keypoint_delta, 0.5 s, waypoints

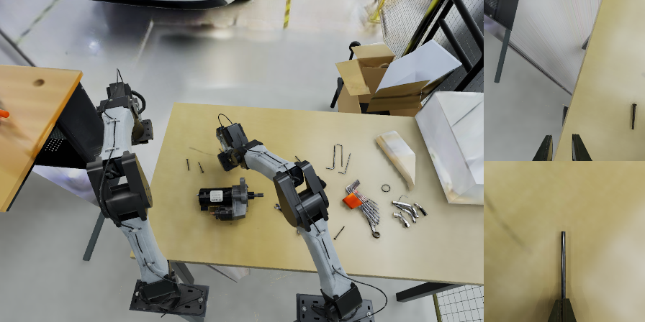R -41 904 596, -29 84 46, 85 1 52, 3. L -322 776 583, -7 95 31, 98 1 20, 17. Camera 918, 1 84 55, 100 -1 0

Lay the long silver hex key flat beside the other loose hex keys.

R495477509514506494506506490 L501501500504500503495500501
